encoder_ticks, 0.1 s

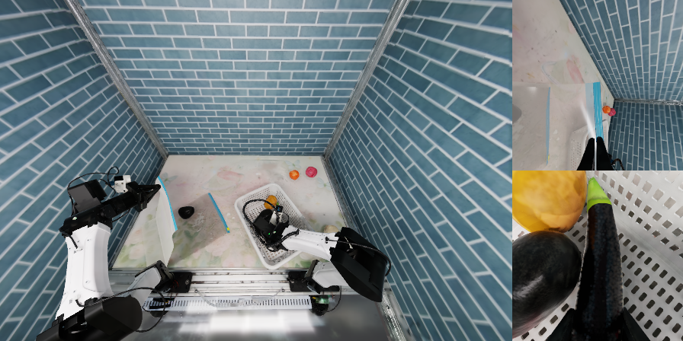R joints 53 82 34 -25 33 66, 225 -152 33, 58 -12 -81, -28 -96 -7, 39. L joints 33 58 58 -42 54 -42, 286 325 285, 80 -45 -40, 24 -37 90, 3. Camera -57 -61 801, 64 -1 -77, -1 -100 1
2656,2981,2437,1763,2421,2800,39,2424,2707,2704,1570,2661,1571,3

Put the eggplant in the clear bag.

2733,2859,2491,1518,2461,2851,0,2424,2707,2704,1570,2661,1571,0
